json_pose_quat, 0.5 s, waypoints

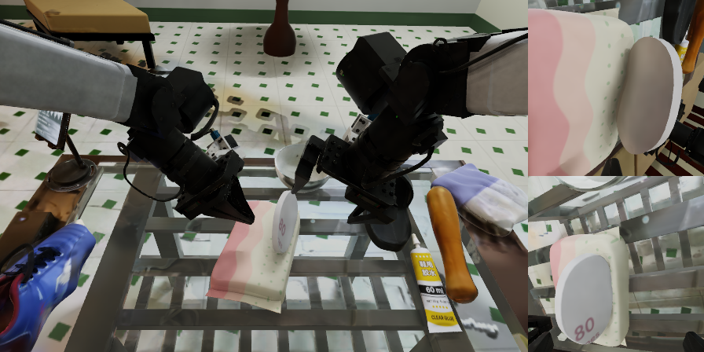R 281 -115 129, 20 33 -92, -31 -87 -37, 93. L 278 -1 102, -18 -68 -71, -8 -71 70, 0. Camera -34 -2 480, 72 -5 -69, -4 -100 3
{"right": {"position": [0.281, -0.115, 0.129], "rotation": [0.181, -0.965, 0.174, -0.069], "gripper": 0.093}, "left": {"position": [0.278, -0.001, 0.102], "rotation": [0.374, 0.922, -0.068, -0.068], "gripper": 0.000}}

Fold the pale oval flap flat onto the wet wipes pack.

{"right": {"position": [0.252, -0.138, 0.111], "rotation": [0.125, -0.973, 0.194, -0.013], "gripper": 0.095}, "left": {"position": [0.306, 0.010, 0.092], "rotation": [0.351, 0.934, -0.062, -0.030]}}
